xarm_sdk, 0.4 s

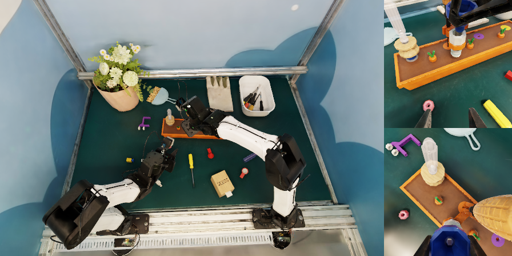R 382 39 146, 49 33 -81, 62 -78 6, 39. L 285 115 94, 81 -42 -42, -48 -88 -4, 38. Camera -88 44 935, 49 -2 -87, -3 -100 1
right.set_servo_cartesian([382.2, 38.7, 146.0, 176.0, -36.2, 41.1])
right.set_gripper_position(362)
left.set_servo_cartesian([284.8, 114.9, 93.8, -175.0, -65.0, -33.0])
left.set_gripper_position(347)

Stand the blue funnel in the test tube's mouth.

right.set_servo_cartesian([384.4, 39.3, 146.1, 175.8, -36.8, 41.1])
right.set_gripper_position(0)
left.set_servo_cartesian([284.9, 114.9, 93.8, -174.8, -65.0, -33.1])
left.set_gripper_position(345)
